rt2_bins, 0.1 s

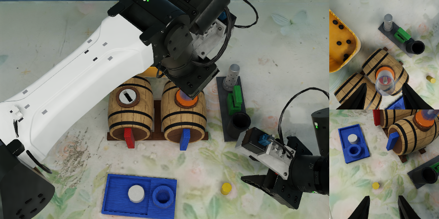R 203 -152 131, 31 60 -74, 91 -42 4, 42. L 363 -44 190, 28 -25 -93, -72 -69 -3, 54. Camera 11 4 730, 46 0 -89, 0 -100 0

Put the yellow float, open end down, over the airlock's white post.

0 127 132 117 113 137 137 152 130 130 134 127 128 136 103
